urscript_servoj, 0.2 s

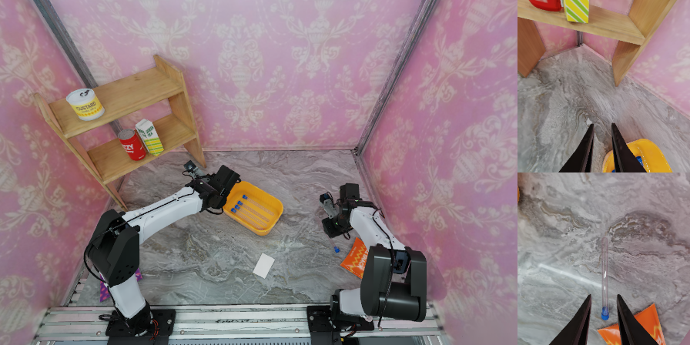R joints -8 80 48 -44 -7 -28, 275 -325 61, 25 8 -96, 35 -94 1, 33. L joints -39 105 81 -36 -54 -69, 414 146 177, 74 45 -50, 61 -76 22, 23. Camera -115 -55 870, 64 -1 -77, -2 -100 0
servoj([-0.1314, 1.4012, 0.8451, -0.7664, -0.1241, -0.4832]) # right
rq_move(166) # right
servoj([-0.6752, 1.8273, 1.4184, -0.6336, -0.9507, -1.2108]) # left
rq_move(193) # left

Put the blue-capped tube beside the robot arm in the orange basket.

servoj([-0.1317, 1.4624, 0.7694, -0.6329, -0.1249, -0.4864]) # right
rq_move(164) # right
servoj([-0.5504, 1.6999, 1.2068, -0.0195, -1.1498, -0.5760]) # left
rq_move(194) # left
